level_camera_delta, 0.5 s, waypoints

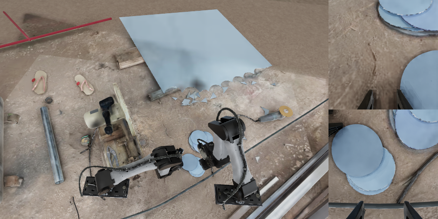R 270 1112 296, -10 97 21, 89 0 45, 51. L 119 1211 363, 43 61 67, 83 3 -56, 31. Camera 1224, 1 85 52, 100 -2 0

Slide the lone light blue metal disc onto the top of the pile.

R500500500500500500499 L509504487495503502501
